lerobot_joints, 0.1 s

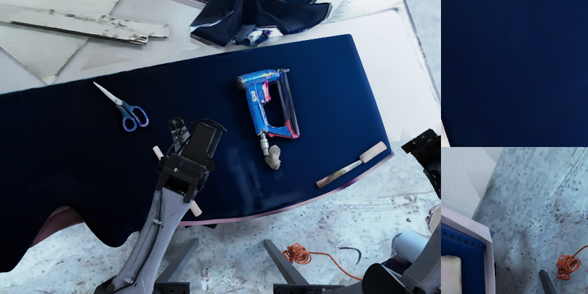R joints -27 118 131 -84 10 26, 386 -461 238, 19 -28 -94, -82 -57 1, 91. L joints -23 111 108 -76 -12 -43, 393 107 179, 24 14 -96, 36 -93 -5, 50. Camera 304 3 931, 16 4 -99, 1 -100 -3
{"right_j1.pos": -27.2, "right_j2.pos": 118.3, "right_j3.pos": 130.8, "right_j4.pos": -84.1, "right_j5.pos": 10.1, "right_j6.pos": 26.1, "right_grip.pos": 99, "left_j1.pos": -22.6, "left_j2.pos": 111.3, "left_j3.pos": 107.9, "left_j4.pos": -75.9, "left_j5.pos": -12.2, "left_j6.pos": -42.9, "left_grip.pos": 54}

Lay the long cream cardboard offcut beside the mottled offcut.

{"right_j1.pos": -27.2, "right_j2.pos": 118.3, "right_j3.pos": 130.8, "right_j4.pos": -84.1, "right_j5.pos": 10.1, "right_j6.pos": 26.1, "right_grip.pos": 100, "left_j1.pos": -18.0, "left_j2.pos": 109.7, "left_j3.pos": 108.4, "left_j4.pos": -77.9, "left_j5.pos": -10.5, "left_j6.pos": -46.5, "left_grip.pos": 54}
